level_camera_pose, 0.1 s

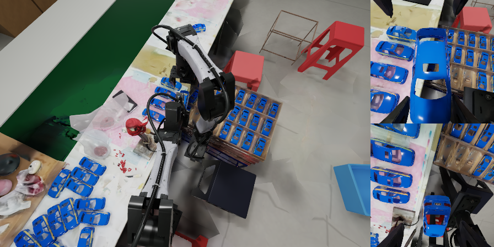R -11 602 418, -2 100 -9, 99 1 -14, 70. L -23 656 314, 16 65 74, 98 -1 -20, 53. Camera 1026, 0 93 36, 100 0 0
R497650354498600491599501486070 L494664329516565574598499480053

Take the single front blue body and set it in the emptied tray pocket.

R499649353499600492598500479070 L495667331517566573598499478032
